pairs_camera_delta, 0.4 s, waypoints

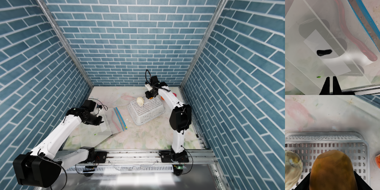R 66 3 821, -25 26 93, 87 -37 33, 61. L -345 218 692, 5 49 87, 99 9 -11, 7. Camera 801, 1 -64 -77

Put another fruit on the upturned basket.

R: position x=-5 y=+2 z=+20 rotation rx=+1.6 ry=+0.3 rz=+0.4 grip=-41 | L: position x=+0 y=+0 z=+0 rotation rx=+0.1 ry=+0.0 rz=+0.0 grip=-1
